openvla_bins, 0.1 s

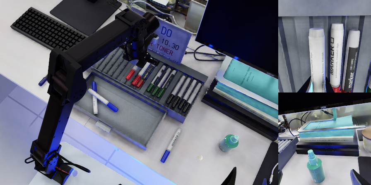R 305 234 667, 30 -82 48, 94 35 2, 88. L -7 -105 909, 4 37 93, 85 47 -23, 14. Camera 867, 0 -43 -90

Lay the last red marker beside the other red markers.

128 128 128 128 128 128 255 128 129 130 128 128 128 0
